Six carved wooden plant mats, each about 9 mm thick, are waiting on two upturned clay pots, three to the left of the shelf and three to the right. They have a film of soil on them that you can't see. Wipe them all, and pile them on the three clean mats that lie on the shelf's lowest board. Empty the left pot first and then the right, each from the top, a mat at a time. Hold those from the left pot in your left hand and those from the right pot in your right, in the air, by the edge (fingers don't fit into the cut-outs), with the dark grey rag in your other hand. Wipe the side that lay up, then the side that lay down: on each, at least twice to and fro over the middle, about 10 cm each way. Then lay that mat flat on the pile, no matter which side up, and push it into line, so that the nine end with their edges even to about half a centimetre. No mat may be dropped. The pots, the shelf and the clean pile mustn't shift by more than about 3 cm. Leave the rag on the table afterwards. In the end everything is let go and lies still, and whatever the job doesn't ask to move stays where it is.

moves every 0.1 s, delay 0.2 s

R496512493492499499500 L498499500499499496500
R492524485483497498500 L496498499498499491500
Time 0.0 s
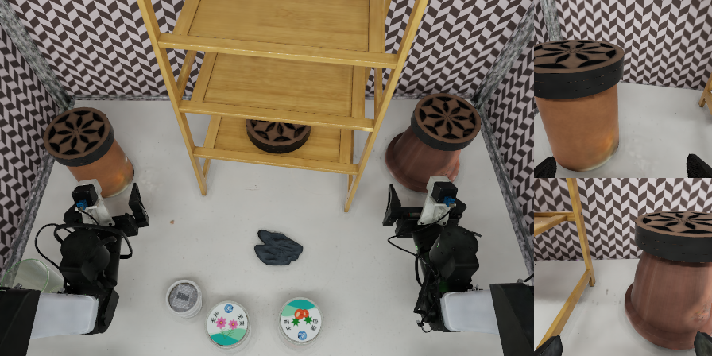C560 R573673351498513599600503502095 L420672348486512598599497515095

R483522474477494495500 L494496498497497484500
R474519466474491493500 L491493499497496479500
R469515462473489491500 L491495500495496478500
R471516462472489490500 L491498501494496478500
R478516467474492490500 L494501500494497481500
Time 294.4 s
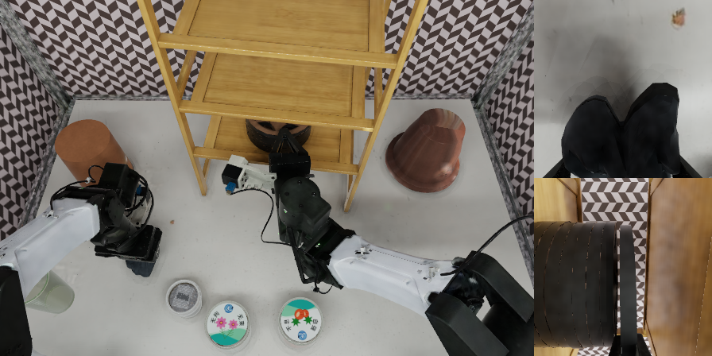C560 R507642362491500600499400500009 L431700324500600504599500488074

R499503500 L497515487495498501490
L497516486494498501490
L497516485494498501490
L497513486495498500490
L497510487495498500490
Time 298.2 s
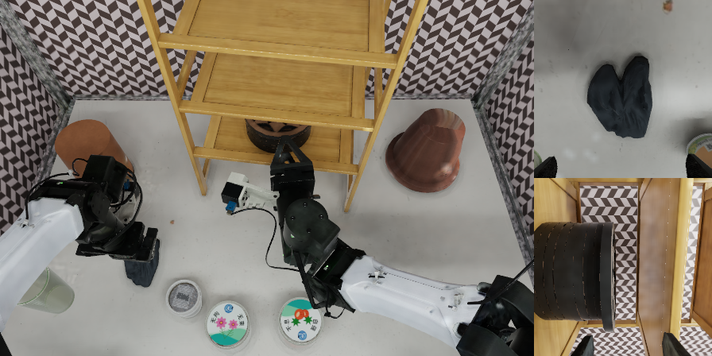C560 R509638352490498599500400498050 L430683318500600506600500490094

R495490504 L499469481507501500500
R493491505 L500473484506501500500
R493495505 L500478487505501500500
R494498505 L501482490504501500500
R494498504 L501484492504501499500
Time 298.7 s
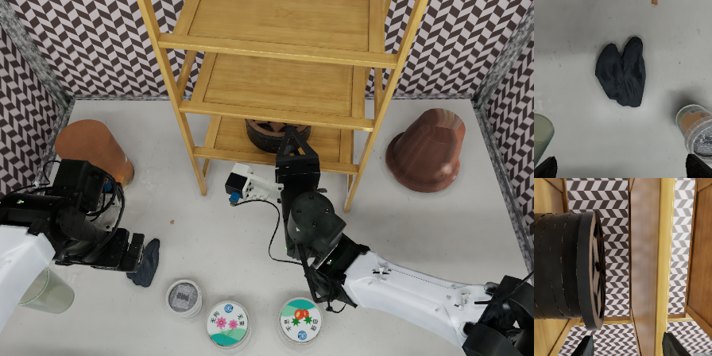C560 R509636354491496600501400496050 L429672312501599513600500490094

R495495503 L501486494505501499500
R496495503 L501487496505501500500
R496496503 L501487497505501500500
R495496503 L501487497505501500500
R495496503 L501487497505501500500
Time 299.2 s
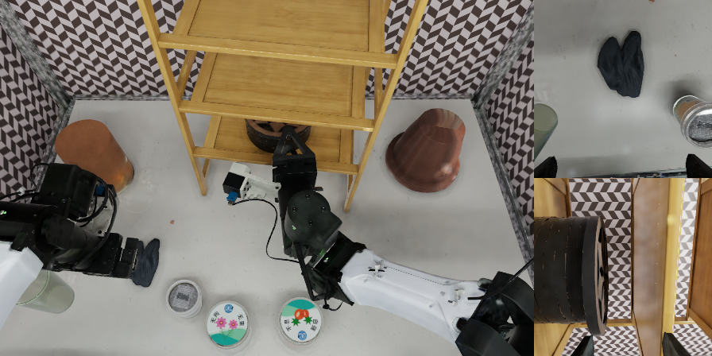C560 R508637355491497600500400497050 L429668309501599515600500491094

R496494502 L501490499505501500500
R497494502 L501492500504501500500
R497494502 L501494502503501500500
R497494502 L502495502503501500500
R497495501 L502495502503501500500
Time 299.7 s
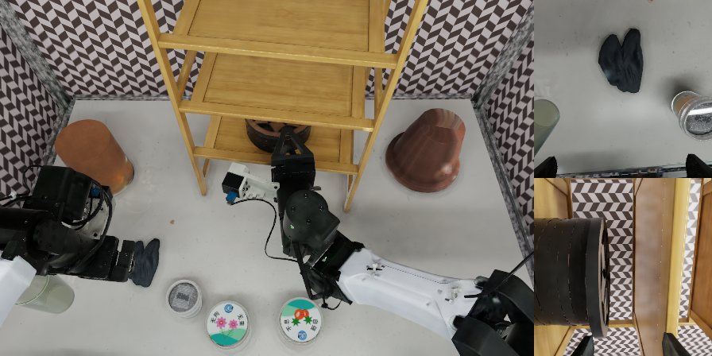C560 R508637355491497600500400497050 L428666308502599516600500491094

R498498501 L502496502503501500500
L501496502503500500500
L501496502
L501497502
L501499503
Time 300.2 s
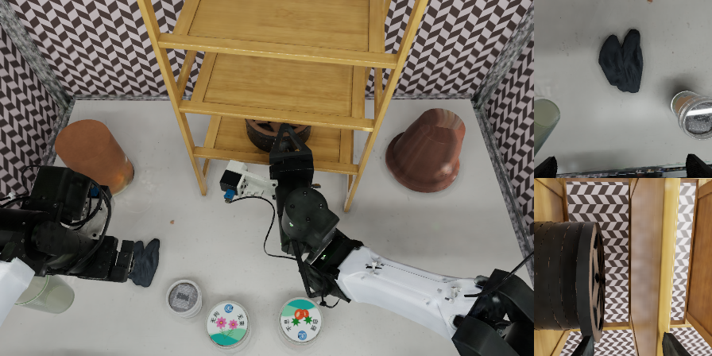C560 R507636356490496599499400496050 L429665308502598518600500491094

L500500502
hold
hold
hold
hold
hold
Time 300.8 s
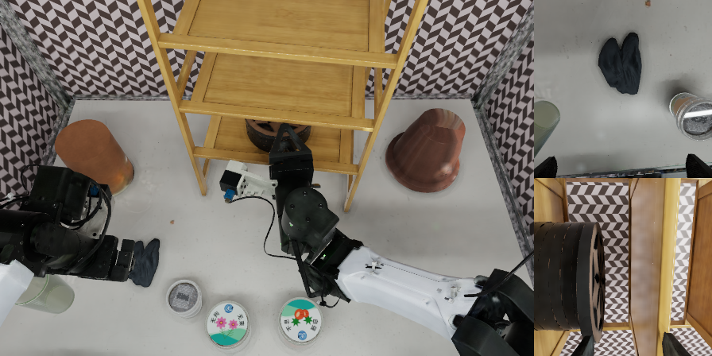C560 R507636356490496599499400496050 L429665308502598519600500490094

hold
hold
R499507501498500499460
R496514502497500499460
R495521502496500499478
R494525502495500500500
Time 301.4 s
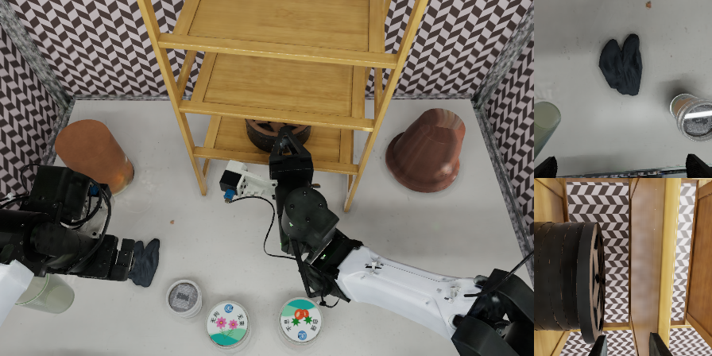C560 R507636356490496599499400496010 L429665308502598519600500490094

R496520504496500500500
R499514506497501501500
R500508508
R500504510
R501502511
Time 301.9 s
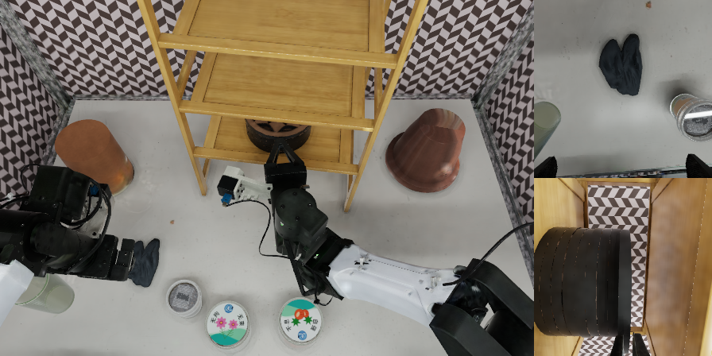C560 R505643358491500600498400500008 L429665308502598519600500490094

R500503510
R499504507
R499504506
R499505507
R500505507
